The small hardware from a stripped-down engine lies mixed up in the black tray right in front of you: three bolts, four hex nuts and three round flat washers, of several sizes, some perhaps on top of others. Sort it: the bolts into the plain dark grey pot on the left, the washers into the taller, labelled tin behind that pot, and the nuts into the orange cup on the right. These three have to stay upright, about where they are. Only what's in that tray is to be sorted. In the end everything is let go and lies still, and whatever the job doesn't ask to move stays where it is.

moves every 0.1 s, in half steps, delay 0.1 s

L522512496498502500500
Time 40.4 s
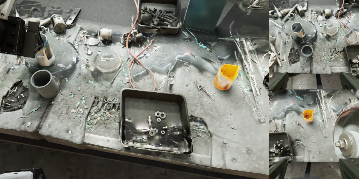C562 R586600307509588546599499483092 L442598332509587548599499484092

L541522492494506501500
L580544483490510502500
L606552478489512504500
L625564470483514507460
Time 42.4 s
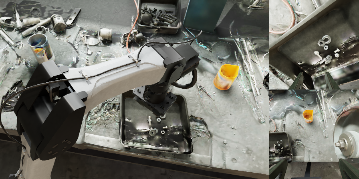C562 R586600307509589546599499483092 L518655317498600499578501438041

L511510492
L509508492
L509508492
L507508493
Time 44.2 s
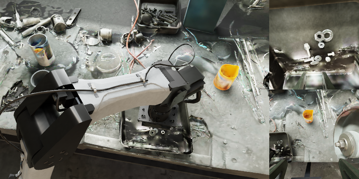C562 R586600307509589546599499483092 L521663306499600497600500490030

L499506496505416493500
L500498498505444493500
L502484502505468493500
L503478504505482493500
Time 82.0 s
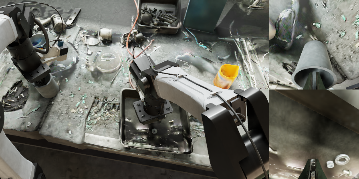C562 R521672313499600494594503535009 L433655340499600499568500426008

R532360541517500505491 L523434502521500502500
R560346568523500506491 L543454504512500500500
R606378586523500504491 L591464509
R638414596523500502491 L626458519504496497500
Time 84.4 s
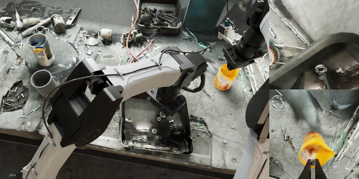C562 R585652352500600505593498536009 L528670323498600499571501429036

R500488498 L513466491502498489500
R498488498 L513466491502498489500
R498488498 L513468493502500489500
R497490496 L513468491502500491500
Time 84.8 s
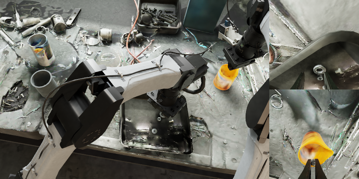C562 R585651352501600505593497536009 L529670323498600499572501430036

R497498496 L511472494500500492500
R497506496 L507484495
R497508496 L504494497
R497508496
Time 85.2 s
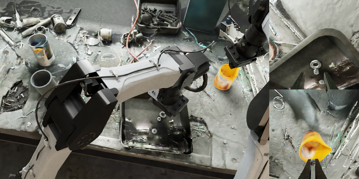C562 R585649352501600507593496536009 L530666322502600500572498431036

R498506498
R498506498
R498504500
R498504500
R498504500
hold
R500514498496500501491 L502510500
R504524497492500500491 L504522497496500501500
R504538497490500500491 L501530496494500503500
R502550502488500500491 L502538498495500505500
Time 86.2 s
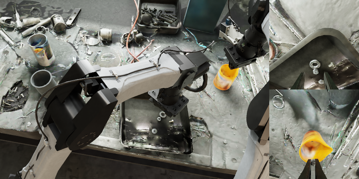C562 R585650352501600506593497536009 L530666321503600499572497431036

R502562500486500501491 L502544498495500507500
R502566500486500503491 L500550498493500507500
R502558500488500502491 L502546500495500507500
R502552500488500502491 L502540500497500505500
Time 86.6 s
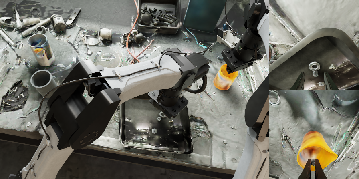C562 R585655351500600501593499536009 L530669321501600497572497431036

R500546502490500502491 L504532501
R501540504492500501491 L502530502
R503528504 L500530500
R503522506 L500530500
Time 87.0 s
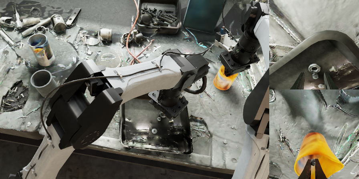C562 R585659351500600497593501536009 L530669321501600497572497431036

R501520506 L500530500
R503520506 L500526498
R503520506498500500514 L500516498498500502463
R503516506498500500506 L500506500498500500463
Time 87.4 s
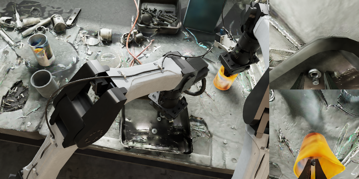C562 R585660351499600496593502536010 L530673321500600496572498431030

R501508506 L500502500500500500478
R501504506 L500502500500500500478
R503502504 L500502500500500500478
hold
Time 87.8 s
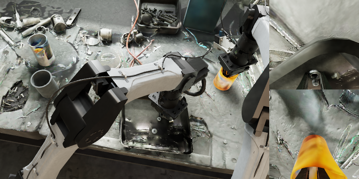C562 R585662351499600495593502536015 L530673321500600496572498431023

hold
R500492502502500500500 L500494500
R500484502504500499500 L500488500
R500470502508500499500 L500474500502500498490
R500456502509500496500 L500458500503500493490
R500432502515500495500 L500428500505500495490
R500408502521500494500 L500398500505500495490
R486402492520500496500 L494352511509500492490
R472412483516500497500 L486322523512500490490
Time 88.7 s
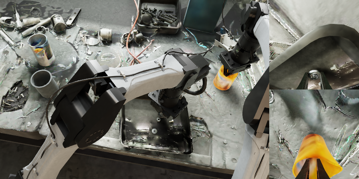C562 R586657352500600500593500536015 L529668320497600494572498431023

R448440463508500499500 L448330547516500487490
R424464445 L411356568518500488490
R401476439500498502509 L367404582517500495490
R394476437502498502509 L351436585516504499490
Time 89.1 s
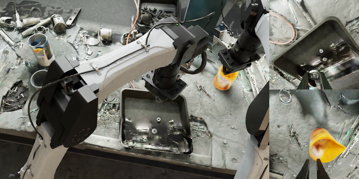C562 R579651347501600503593498537017 L522647326500600497574497432023

R396478434502500502505 L342460577515508503490
R398480432 L341472575515510505490
R399482432503502504500 L341474573515512505490
R399484432 L338472569516512507490
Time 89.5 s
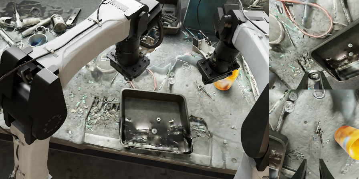C562 R562651338500600502591499541024 L498643340501600501576500435023

R399486432501504504500 L340470567516514507490
R399488432501504504500 L339470565516514507490
R401494431501504506500 L341470565516514507490
R403500431501504506500 L343470564514514508490
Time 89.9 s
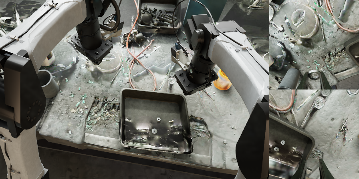C562 R546651328500600501590500544024 L473642353501600506576503435023

R414514435501504506500 L346468566514514508490
R424526441499506506500 L349470573514514508490
R446538449499506506500 L356486568508512509490
R457544457499506506500 L365496560503512507490
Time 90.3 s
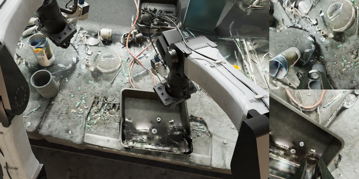C562 R534655322500600501589500546024 L451639364500599513576509435023

R473540466497506505500 L387498548501512506490
R480536471497504505500 L406498540501512504490
R487530476497504505500 L434504527501510504490
R491530473494502503500 L454510517500508502490
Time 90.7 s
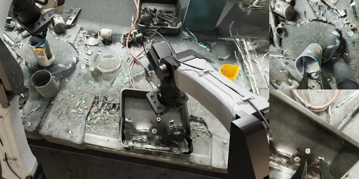C562 R529662319499600503590500544024 L431640374497599515574512434023

R491522475494502503500 L474504505500506500490
R492514477494502503500 L486496503
R492510477494502503500 L490490502
R492508477494500503500 L490488502
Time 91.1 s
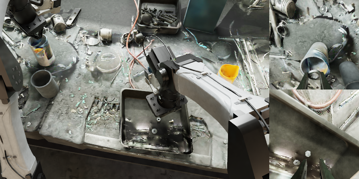C562 R529665319498600503590500544024 L427643376497599513572511432023

R492510477494500503500 L490488502
R492508477494500501500 L490488500
R493504483 L492492500
R496500491 L496494499
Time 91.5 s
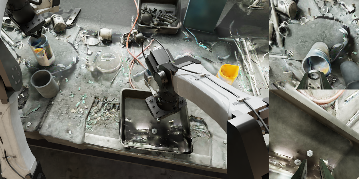C562 R529666317498600502590501544024 L426642376497599514572512432023

R501500494 L500494498
R501498496 L502496498
R500494500 L502498498
R500494500
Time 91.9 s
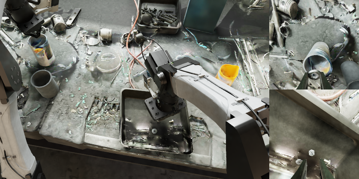C562 R528666316498600500590502543024 L426642376498599515572512432023

R500494500
R500494500
R500494502
R500494502
R498496502
R498496502
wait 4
R500510498496500501500 L501506496498500500490
R497520494492500501500 L500514492494502499490
R497530494490500500500 L500524492492502500490
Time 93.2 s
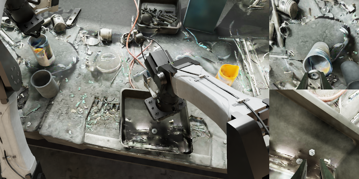C562 R528666316498600501590502543024 L426642376498599515572512432023

R499538494489500498500 L501534494489500498490
R499542496489500498500 L501542496487500498490
R500540498489500498500 L501550496486500499490
R500536498491500498500 L500554498486500499490
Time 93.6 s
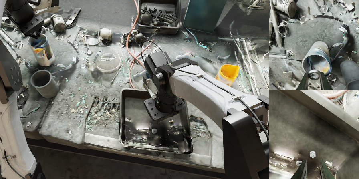C562 R528668315498600498590503543024 L426643376498599513572511431023

R500534498491500498500 L500550498487500498490
R500528500494500499500 L500542498489500498490
R498524500 L500536498492500500490
R498520500 L500534498492500500490
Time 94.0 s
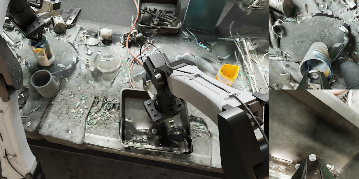C562 R528670315498600496590503543024 L426646376498599510572508431023

R500520500 L500534498492500500490
R500520500 L500534498492500500490
R500520500 L500534498492500500490
R500518500496500499476 L500534498492500500514
R500510500498500500476 L500530498492500500506
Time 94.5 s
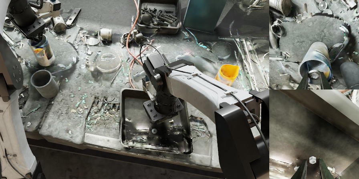C562 R528672315499600495590504543017 L426647376498600509572507431023

R500504502500500500490 L500518500
R500502502500500500490 L500506500
R500504502500500500490
L498496500
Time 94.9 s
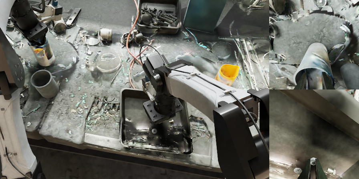C562 R528672315499600495590504543010 L426651375499600506572505431029

L498496500
R500496500 L498488500502500500500
R500488500502500502490 L500482500504502501500
R500474500505500503490 L500474500506502501500
R500460500509500504490 L500464498508500500500
R503430504509500504490 L501444496513500502500
R507402505509500502490 L501424496517500503500
R530372529513500502490 L526418477517500503500
R551354553517500503490 L549422460513500502500
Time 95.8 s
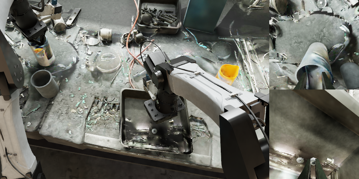C562 R528666314499600493590504543010 L426648375499600507572506431029

R591380574519500503490 L590442436510500500500
R618412586520498500490 L620464424508498500500
R634444585516494497490 L637480409504496499500
R640464581511490494490 L635484405502492500500
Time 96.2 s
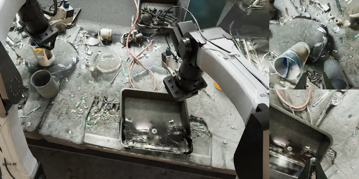C562 R542650326496600500592504539010 L441643364499600508570506429029

R639482579506488491490 L629486406502488498500
R641486577506488491490 L627488409502484498500
R634482572506488491490 L627490409502484498500
R629480567506490491490 L629492408502482498500
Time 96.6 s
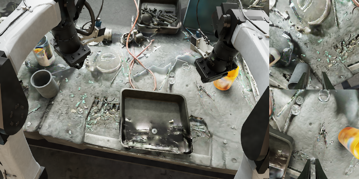C562 R564649340497600503592502540010 L465645347500600504570503428029

R608484555504490491490 L627494409503482495500
R592492548504492491490 L628494411503480495500
R567498530502492491490 L627494409501480494500
R550504517501494494490 L627494409501480494500
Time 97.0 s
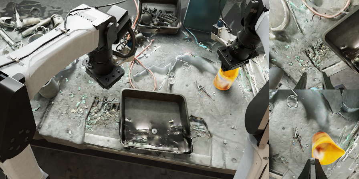C562 R580650351498600506591500541010 L488647332500600501571501429029

R531498504501496494490 L627498409501480494500
R522490500501498494490 L631506408499480492500
R517484495501498494490 L623530420499480492500
R515484495 L615550431497482493500
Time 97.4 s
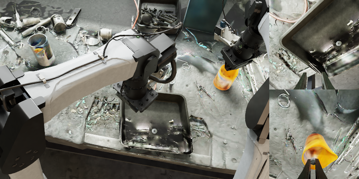C562 R583652352498600506590500543010 L509649315501600501573500431029

R515484495 L582562452497484494500
R515484495 L553572466497486496500
R514484497 L523564479498488500500
R512486498 L503556485496492503500
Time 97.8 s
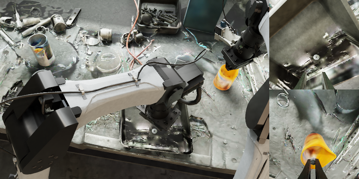C562 R584652353499600506590498544010 L522660308505600501576497435029

R506488499 L500532490
R502490500 L500514492
R500490500 L503506493
R500494500 L503504493
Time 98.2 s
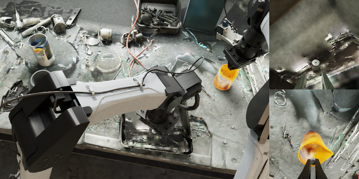C562 R585651352501600506590497544010 L522665308503600501578498437029

R498494500 L503504493
R498494500 L503504493
R498494500 L503504493
R500494500 L501502496
R500494500
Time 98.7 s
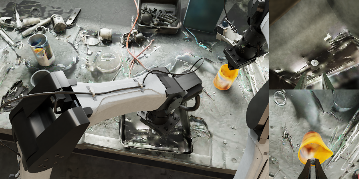C562 R585651352501600506590497544010 L523665307504600500578497437029

R500494500
R500494500
R500494500
R500494500
R500496500 L502512500498500502500
L504524501
R501508496496500499490 L504530501497500505500
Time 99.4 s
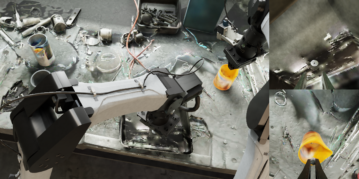C562 R585650352501600506590497544010 L523666307503600500578498437029

R503520493492500500490 L502530500
R503532493490500500490 L502524500497500505500
R504544497490500500490 L502518500
R502554500488500500490 L502512500
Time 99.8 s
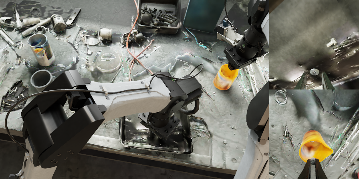C562 R585650352501600505590497544010 L523671307501600498578498437029

R501564496484500501490 L504506501
R501570496482500501490 L502504500
R501570496482500503490 L500506500
R502560498486500503490 L500506500
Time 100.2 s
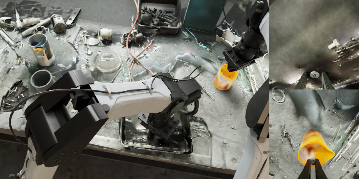C562 R586653351501600502590498544010 L523673307499600497578499437029

R502550500490500502490 L498506498
R500544498490500502490 L498506498
R499544496490500502490 L500506498
R500544498490500502490 L500506500
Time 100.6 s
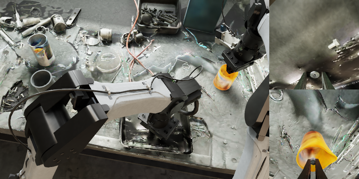C562 R586655351500600501590499544010 L523673307500600498578499437029

R499544496490500502490 L498506498
R500544498490500502514 L500506498500500500471
R499544496490500502506 L498506500500500500471
R500538498490500502500 L497506496498500502485
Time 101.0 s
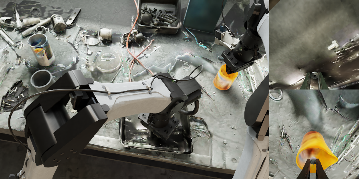C562 R586655351500600500590500544012 L523672307500600498578499437015

R500524498 L497506496498500502485
R500510500 L497506496498500502485
L497504496
R500496502 L497504496
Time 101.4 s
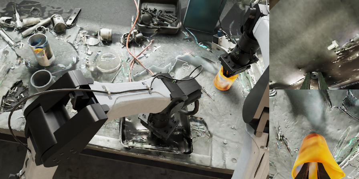C562 R586661351499600496590503544016 L523673307500600498578499437015

R500490502502500500500 L500496498
R500482502504500499500 L500488500500500500490
R500470500507500497500 L502472500501500496490
R500456500509500496500 L502458502503500493490
